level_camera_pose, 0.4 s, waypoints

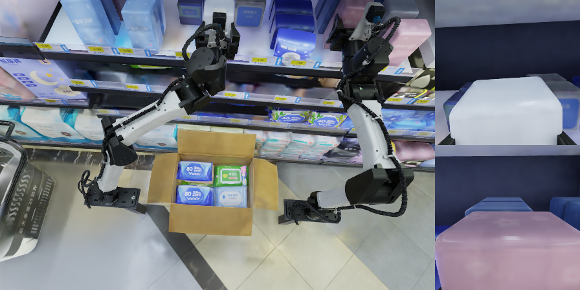R 396 473 606, 7 -17 98, 100 0 -7, 74. L 9 461 563, 5 -19 98, 100 4 -4, 71. Camera 966, 1 92 39, 100 -2 0
R599618401507483598600500493074 L502615391505481598600504496071

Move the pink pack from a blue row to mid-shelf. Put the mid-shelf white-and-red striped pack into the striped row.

R599598386507470595600500493066 L495599388506472596600502494063
